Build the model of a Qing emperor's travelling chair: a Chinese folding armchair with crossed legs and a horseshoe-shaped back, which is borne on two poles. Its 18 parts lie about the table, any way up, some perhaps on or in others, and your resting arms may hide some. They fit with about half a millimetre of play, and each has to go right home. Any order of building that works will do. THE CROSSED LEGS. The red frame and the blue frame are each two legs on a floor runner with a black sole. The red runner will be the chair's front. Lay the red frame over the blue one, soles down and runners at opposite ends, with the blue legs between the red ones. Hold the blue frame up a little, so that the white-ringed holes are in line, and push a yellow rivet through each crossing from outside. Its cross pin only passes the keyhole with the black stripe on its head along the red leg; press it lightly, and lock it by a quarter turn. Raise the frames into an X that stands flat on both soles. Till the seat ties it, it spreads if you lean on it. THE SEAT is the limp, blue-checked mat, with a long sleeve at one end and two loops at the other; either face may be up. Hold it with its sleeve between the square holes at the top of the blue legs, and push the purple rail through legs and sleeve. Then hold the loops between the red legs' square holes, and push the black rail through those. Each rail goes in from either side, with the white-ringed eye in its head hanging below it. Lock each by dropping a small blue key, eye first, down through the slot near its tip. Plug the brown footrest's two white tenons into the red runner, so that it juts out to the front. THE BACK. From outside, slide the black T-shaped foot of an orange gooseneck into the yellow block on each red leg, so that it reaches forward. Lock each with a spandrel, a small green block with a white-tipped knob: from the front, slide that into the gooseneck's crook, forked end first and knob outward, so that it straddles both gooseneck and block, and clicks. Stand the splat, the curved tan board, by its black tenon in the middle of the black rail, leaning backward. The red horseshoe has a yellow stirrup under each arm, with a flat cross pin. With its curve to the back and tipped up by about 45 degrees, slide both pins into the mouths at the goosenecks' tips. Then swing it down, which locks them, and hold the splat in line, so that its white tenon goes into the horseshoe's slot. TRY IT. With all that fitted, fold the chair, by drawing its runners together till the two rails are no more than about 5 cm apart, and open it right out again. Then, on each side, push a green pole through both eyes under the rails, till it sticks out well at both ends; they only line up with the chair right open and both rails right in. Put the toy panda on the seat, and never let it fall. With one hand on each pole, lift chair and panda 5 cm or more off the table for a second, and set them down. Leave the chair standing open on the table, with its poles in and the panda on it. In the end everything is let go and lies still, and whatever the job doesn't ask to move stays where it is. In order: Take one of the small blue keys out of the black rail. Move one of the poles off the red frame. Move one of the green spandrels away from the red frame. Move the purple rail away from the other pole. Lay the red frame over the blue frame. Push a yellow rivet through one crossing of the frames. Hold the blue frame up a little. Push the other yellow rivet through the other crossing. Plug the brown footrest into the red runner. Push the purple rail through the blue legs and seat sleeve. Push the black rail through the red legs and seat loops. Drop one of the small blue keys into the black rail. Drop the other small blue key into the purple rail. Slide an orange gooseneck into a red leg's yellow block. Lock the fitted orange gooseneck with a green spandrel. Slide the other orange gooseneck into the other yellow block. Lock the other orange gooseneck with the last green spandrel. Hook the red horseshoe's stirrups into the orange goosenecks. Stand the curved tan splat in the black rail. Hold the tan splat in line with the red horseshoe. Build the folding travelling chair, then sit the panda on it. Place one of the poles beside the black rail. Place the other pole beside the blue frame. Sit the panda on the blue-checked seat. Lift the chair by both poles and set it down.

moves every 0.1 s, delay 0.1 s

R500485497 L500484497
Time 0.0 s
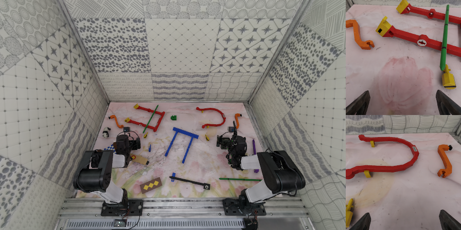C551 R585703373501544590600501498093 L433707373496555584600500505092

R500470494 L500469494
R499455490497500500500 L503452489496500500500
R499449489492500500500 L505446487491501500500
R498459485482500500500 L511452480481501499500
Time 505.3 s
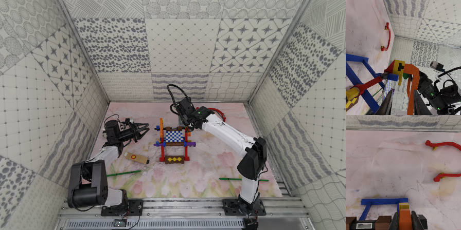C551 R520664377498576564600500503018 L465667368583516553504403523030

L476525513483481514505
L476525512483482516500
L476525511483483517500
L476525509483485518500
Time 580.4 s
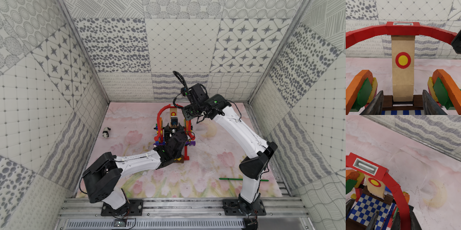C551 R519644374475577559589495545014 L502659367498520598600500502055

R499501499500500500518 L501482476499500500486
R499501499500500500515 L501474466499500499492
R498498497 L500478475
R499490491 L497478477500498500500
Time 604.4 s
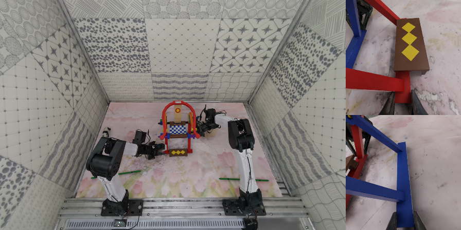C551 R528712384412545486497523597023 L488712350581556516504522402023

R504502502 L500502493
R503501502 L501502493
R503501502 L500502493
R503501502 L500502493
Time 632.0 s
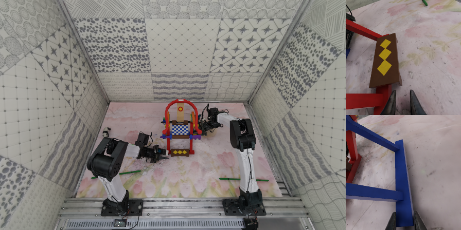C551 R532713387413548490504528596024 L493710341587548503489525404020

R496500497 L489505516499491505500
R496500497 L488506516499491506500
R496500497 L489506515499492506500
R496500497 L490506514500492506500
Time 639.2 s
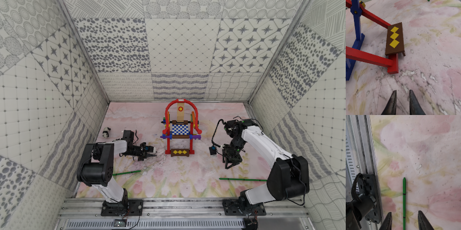C551 R569688319483593468503533594036 L476704343585552508494525403019

R510529492513497472500
R510527495516498475500
R509523499517499479500
R509520503516501482500
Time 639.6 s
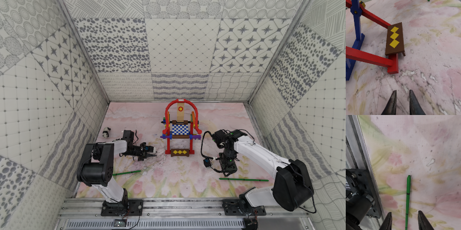C551 R569695313504596474503526597036 L476704343585552508494525403019

R508514506513501487500
R507511506512501489500
R506510505511500491500
R505511503510499491500
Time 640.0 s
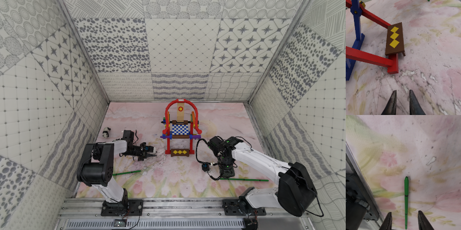C551 R570699311515598485506515599036 L476704343585552508494525403019

R505511503510499491500
R505511503510499491500
R505510503510498492500
R505507504509499493500
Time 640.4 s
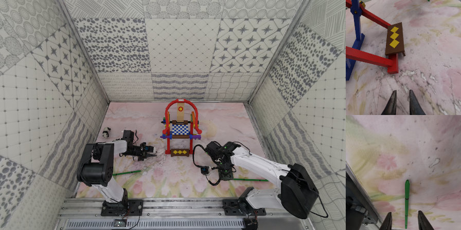C551 R569703310520598492505507600036 L476704343585552508494525403019

R505504506507499494500
R505503507505499495500
R505503506504499495500
R505503505503498495500
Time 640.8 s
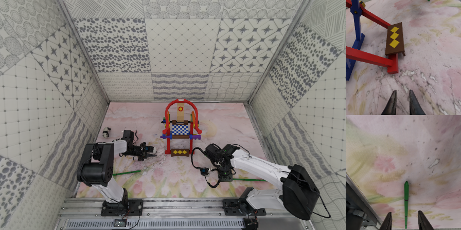C551 R569703310521598496506503600036 L476704343585552508494525403019

R506503504503498495500
R505502503502498496500
R504502502501499497500
R502501502
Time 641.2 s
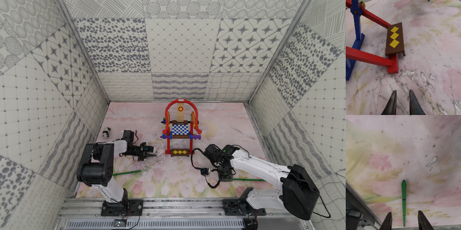C551 R570704311524597499505500600036 L476704343585552508494525403019

hold
hold
hold
R502509499
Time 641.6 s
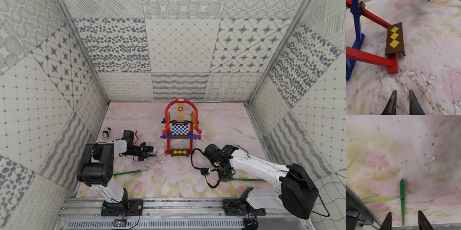C551 R571704311526597499505499600036 L476704343585552508494525403019

R504516498
R505520498
R503518502499500500500
R501513504
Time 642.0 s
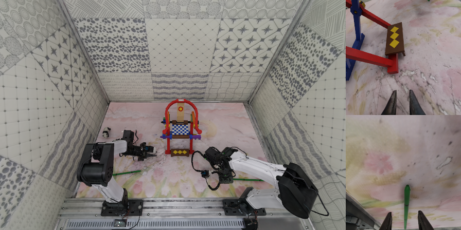C551 R572708309527596498505501600036 L476704343585552508494525403019

R500511505501500501489
R501509503501500502489
R502509503501500501494
R502509503
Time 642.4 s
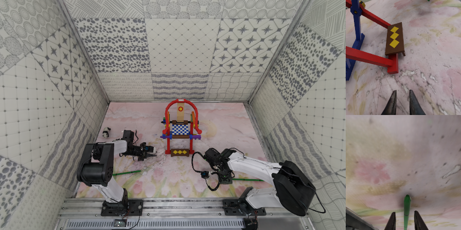C551 R573712310527596498505501600026 L476704343585552508494525403019

R502509503
R502507503
R501504503
R500502502
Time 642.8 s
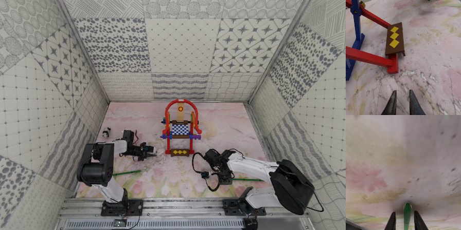C551 R573715310527596498505500600025 L476704343585552508494525403018

hold
hold
hold
hold
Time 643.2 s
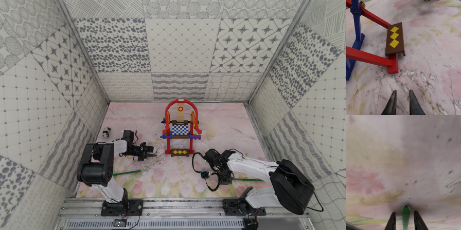C551 R573715310526596499505500600025 L476704343585552508494525403018

R501500500499500500475
R501500500499500500475
R500500500499500500490
R500500500500500501492
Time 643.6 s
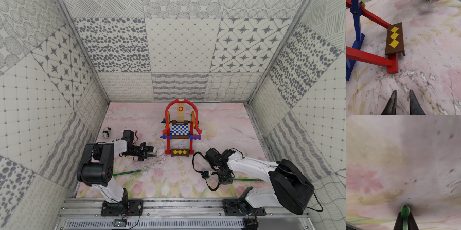C551 R574715311527596498505500600008 L476704343585552508494525403018

R500500500500500501492
R500500500500500501492
R499500499
hold
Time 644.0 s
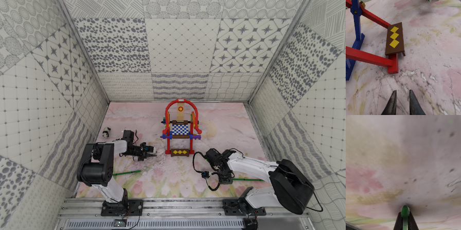C551 R574715311527596498505500600008 L476704343585552508494525403018

R499490499
R499480500
R499470500
R499464501
R500473499
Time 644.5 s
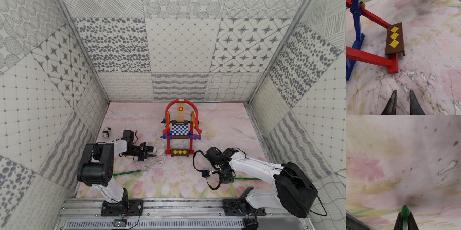C551 R573710311525597500505499600008 L476704343585552508494525403018

R503484496498500498492
R504492495497500498492
R502494497
R500495499
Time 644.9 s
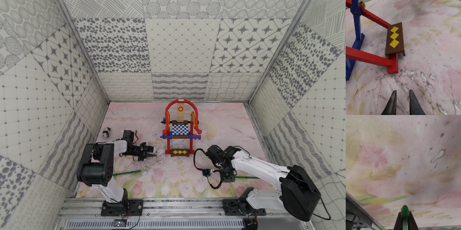C551 R574706311526597499505500600008 L476704343585552508494525403018

R499495500
R498496501
R498497501
R499498500
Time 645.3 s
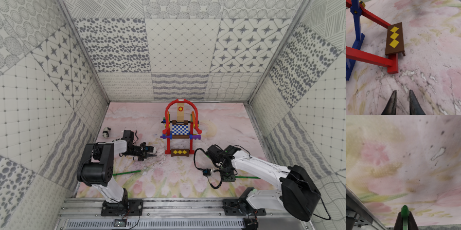C551 R574705311526596498505500600008 L476704343585552508494525403018

hold
hold
hold
hold
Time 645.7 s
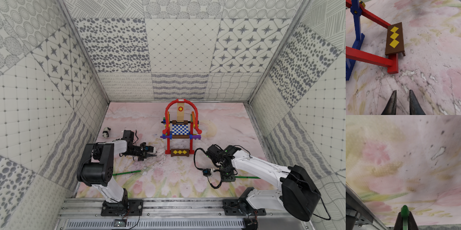C551 R574705310526596498505501600008 L476704343585552508494525403018

R490497498505495503492 L499495503496500495506
R480494496509489507492 L497490506492499491506
R472492493512485510492 L496485510489499486511
R471493493513485511492 L495478511488498483508
R472496492512486510492 L496476509487499482511
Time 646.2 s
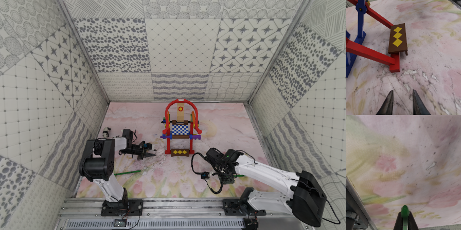C551 R567702309518598509491492599008 L474704346588548506497517401029

R473498493512486510492 L497475506486499481507
R472497495514487510492 L497474506486499480500
R471496497515487511492 L497473505486498480500
R470495498516487512492 L498477502490498485500
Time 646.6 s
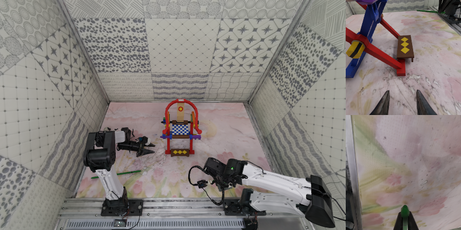C551 R558699305504598522474480595008 L472700350594535501500504400038

R469495499516487513492 L500481499493499489500
R468494499516488513492 L501486497496499493500
R466493499516488514492 L500489499498499495500
R464492500516488515492 L500491500498498496500
